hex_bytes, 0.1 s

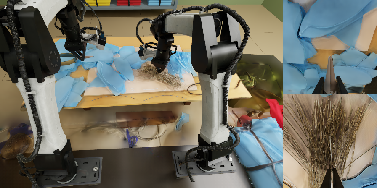R 105 515 507, 0 100 0, 43 0 90, 3. L -240 422 488, 0 100 -2, 12 -2 -99, 18. Camera 548, 3 82 58, 100 -3 0

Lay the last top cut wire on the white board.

7FB8037B5800800800FFF800800800800800800FFF
